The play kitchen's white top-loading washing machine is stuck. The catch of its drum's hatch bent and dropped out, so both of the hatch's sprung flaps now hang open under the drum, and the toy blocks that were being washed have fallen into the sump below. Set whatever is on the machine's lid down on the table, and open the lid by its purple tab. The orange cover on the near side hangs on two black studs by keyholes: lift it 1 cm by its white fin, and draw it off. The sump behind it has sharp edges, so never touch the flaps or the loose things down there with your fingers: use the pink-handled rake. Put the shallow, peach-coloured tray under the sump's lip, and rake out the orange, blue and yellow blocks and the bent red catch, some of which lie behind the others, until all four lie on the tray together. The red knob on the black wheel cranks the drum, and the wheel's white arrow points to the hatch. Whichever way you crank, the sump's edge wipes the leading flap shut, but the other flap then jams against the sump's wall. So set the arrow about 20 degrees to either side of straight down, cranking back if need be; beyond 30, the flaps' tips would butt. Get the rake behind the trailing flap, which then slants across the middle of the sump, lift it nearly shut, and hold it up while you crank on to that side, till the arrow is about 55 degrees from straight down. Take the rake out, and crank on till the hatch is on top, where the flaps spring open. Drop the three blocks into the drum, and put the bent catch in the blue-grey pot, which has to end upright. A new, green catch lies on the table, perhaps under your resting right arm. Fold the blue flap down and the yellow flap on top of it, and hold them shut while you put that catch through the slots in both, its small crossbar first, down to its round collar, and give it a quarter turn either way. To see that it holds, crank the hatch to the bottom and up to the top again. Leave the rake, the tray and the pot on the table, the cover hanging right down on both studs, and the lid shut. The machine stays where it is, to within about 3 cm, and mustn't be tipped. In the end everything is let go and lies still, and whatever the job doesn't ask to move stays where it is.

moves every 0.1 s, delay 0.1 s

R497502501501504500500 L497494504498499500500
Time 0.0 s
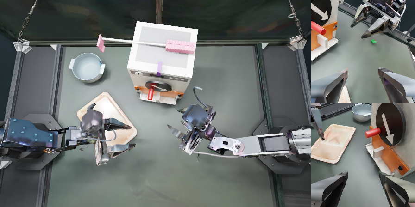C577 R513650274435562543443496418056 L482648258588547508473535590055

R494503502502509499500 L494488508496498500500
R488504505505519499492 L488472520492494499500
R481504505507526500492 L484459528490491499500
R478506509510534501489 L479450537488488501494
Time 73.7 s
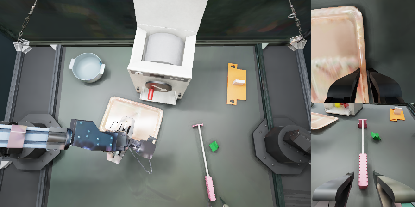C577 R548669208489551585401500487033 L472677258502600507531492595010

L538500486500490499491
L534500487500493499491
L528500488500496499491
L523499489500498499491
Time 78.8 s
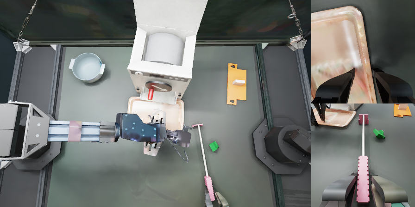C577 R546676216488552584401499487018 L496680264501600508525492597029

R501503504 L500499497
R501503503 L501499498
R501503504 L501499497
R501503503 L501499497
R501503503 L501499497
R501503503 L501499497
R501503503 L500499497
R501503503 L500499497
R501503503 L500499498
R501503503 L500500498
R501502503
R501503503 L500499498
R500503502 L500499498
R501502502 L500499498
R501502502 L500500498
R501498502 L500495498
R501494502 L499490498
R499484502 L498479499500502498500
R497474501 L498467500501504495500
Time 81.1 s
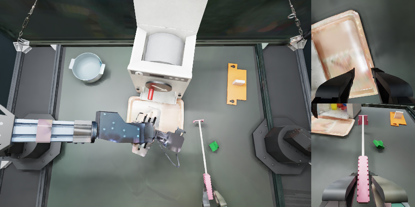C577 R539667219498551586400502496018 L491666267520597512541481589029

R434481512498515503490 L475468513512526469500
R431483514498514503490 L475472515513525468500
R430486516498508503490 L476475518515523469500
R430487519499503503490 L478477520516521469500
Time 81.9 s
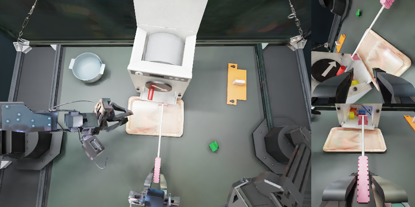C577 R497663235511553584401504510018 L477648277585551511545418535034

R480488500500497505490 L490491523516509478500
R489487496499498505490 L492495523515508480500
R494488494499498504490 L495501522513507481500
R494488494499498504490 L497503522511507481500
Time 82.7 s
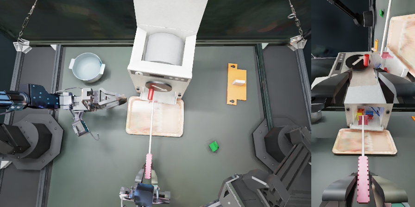C577 R493664236509553584400503508018 L476644291600502501503400498039

R496488495500499504490 L502503508499501495500
R496487494499499504490 L500503507
R496488494499498503490 L499504505
R496488494499498503490 L499504504
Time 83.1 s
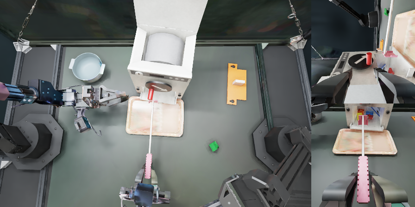C577 R493663236509553584400503508018 L477644292600498499498400497039

R496488494499499504490 L499505505
R496488495499499504490 L499504504
R496488494499499504490 L499504505
R496487494499499504490 L499504505
R496487494499499504490 L499504505
R496488494499499504490 L500504504
R496488494499499504490 L500504505
R496488494499499504490 L499503504
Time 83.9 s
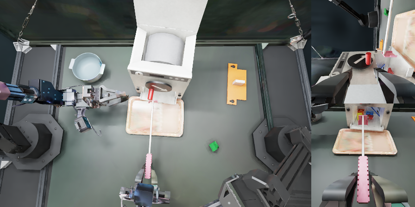C577 R493663236509553584400503508018 L477644292600498499498400497039

R496487494499499504490 L499502504
R496488494499498504490 L499503504
R497489495500499503490 L499502503
R497489495500499503490 L499502503
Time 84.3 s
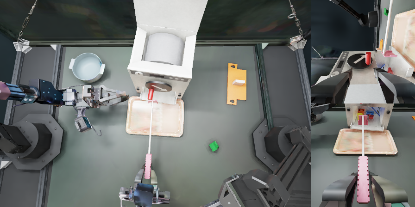C577 R493663236508553584400503508018 L477644292600498500498400497039

R498490495500499503490 L499502503
R497490495499499503490 L499502503
R498491495 L499502503
R498491495 L499502503
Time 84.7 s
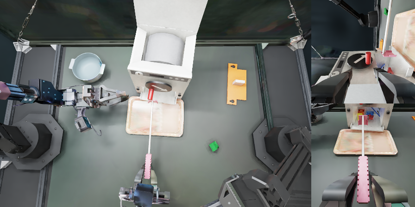C577 R492663236508553584400502508018 L477644293600498500498400497039

R497491495 L500502502
R497491494499498503490
R498491495
R498491495
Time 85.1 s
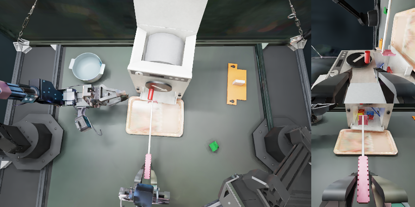C577 R492663236508553584400502508018 L476645293600498501498400498039

R498490496
R499490495
R499490495
R498490497500499502490
R498490501501500502490
R497489507
R495490513502502502490
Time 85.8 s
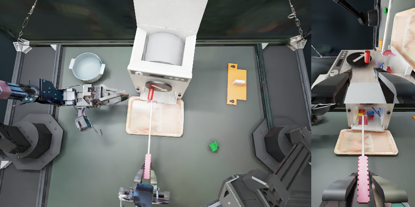C577 R492663236508553585400502508018 L477645293600498501498400498039

R494490520502502502490
R494490524501503502490
R493491524501503502490
R493490523500502502490
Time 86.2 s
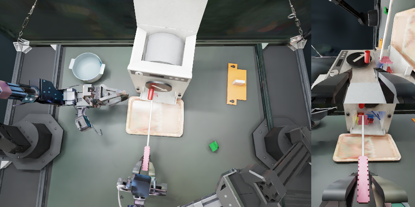C577 R491663245512551585401502513018 L477645293600498501498400498039

R492489520
R491489519500500502490
R491487515
R491487513500500503490
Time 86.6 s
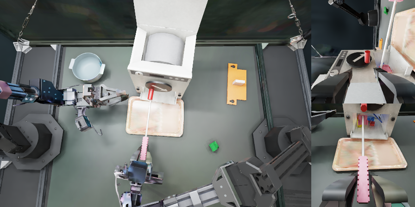C577 R489664252514551585401503515018 L477645293600498501498400498039

R491487508500499503490
R492487505500499504490
R494488501500499504490
R495488499500499503490
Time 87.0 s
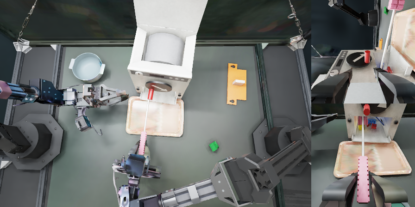C577 R488663255514551585401503515018 L477645293600498501498400498039

R495488498499499503490
R496489499500499503490
R496489498500499503490
R496489498500499503490
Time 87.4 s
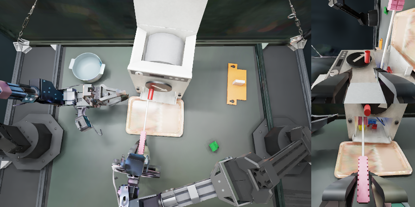C577 R487663256514551585401503515018 L477645293600498501498400498039

R496490497500499503490
R496490498500499503490
R496490497500499503490
R496490497500499503490
R496490497500499503490
R496490497500499503490
R496490498500499503490
R496490500499499503490
R496490501498499503490
R496490509498500503490
R496490515498501503490
R496488524498502503490
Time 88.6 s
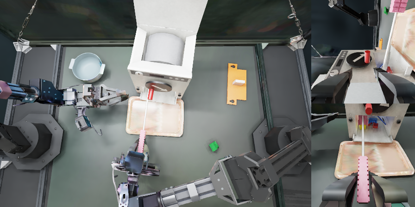C577 R487664258514552584401503515018 L477645293600498501498400498039

R496486530499502503490
R499485536499502503490
R500485540500501503490
R501484538500500503490
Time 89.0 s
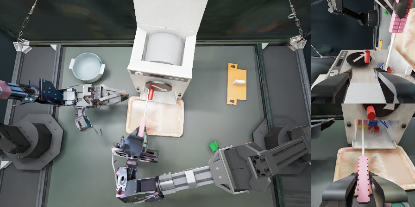C577 R487664268516553583402503517018 L477645293600498501498400498039

R502485544501500503490
R501485548501502504490
R502488551502504503490
R503488551503506502490
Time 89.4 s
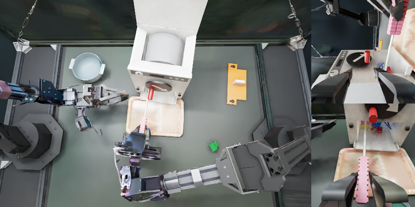C577 R487663268511555583401502512019 L477645293600498501498400498039

R503488550503507502490
R503490550502507502490
R504492550501508502490
R504495549499508502490
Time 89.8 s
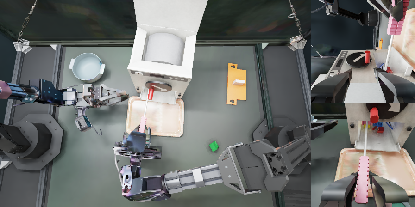C577 R487663268509556582401502510019 L477645293600498501498400498039

R505499549497508502490
R506500550496509502490
R506500550496509502490
R506498550498509502490
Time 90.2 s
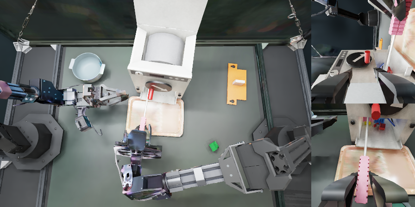C577 R487665268508560579400501509019 L477645293600498501498400498039

R506495550500509502490
R505494546501509501490
R505493542502509501490
R504492533502509501490
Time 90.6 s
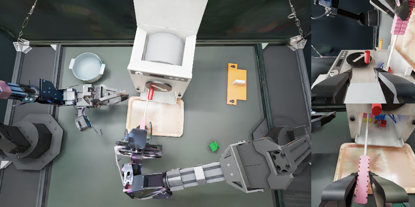C577 R487666268508561579400501509019 L477645293600498501498400498039

R502492523502509501490
R500493512502508501490
R498494499502506501490
R496494488501504501490
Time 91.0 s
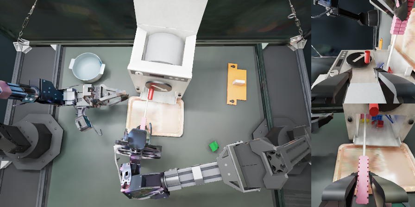C577 R487666268513560579401502515018 L477645293600498501498400498039

R494492476
R494491466
R495492458500497502490
R497492454500494502490
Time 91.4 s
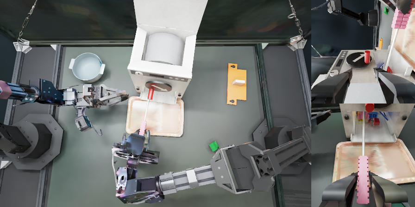C577 R487666261516560578402502519018 L477645293600498501498400498039

R499492454500493502490
R501492457500493502490
R502492457500493503490
R503492458500493503490
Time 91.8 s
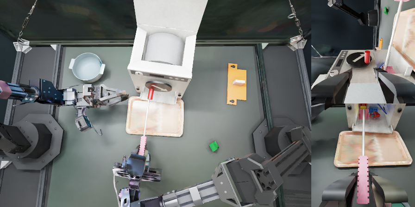C577 R488666248511560580401502512018 L477645293600498501498400498039

R504491457500493503490
R505492460500493502490
R506493463500493502490
R504493471500494502490
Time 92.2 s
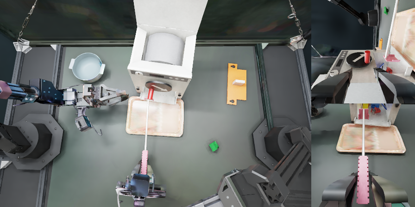C577 R490666236505560580400502504018 L477645293600498501498400498039

R503493478500496502490
R502493487
R501494492
R500494494
